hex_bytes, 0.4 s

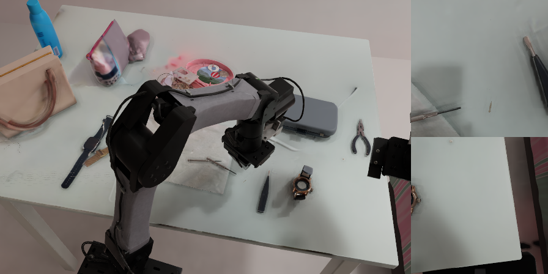R 348 609 355, 12 93 35, 95 -1 -31, 91. L 89 780 479, 1 100 1, 71 0 -70, 8. Camera 843, 0 81 58, 100 1 0

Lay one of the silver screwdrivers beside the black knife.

8008008008008008000027EB7D27F57FD80593DEB2
